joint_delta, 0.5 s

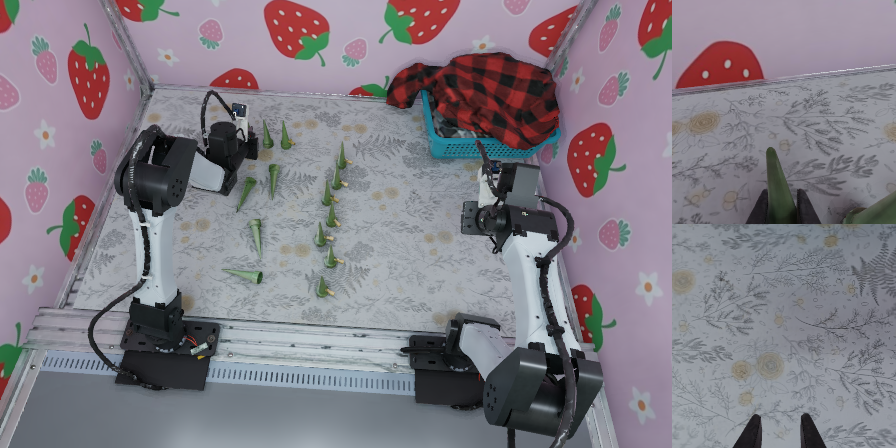R joints -7 55 46 -47 -4 -6, 259 -327 156, 56 0 -83, -1 -100 0, 22. L joints -9 127 60 49 -5 3, 556 228 53, 95 -8 -31, -11 -99 -7, 16. Camera -186 -38 876, 49 1 -87, 6 -100 2

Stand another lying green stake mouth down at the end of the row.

R500500500500500500501 L493413406495489494515
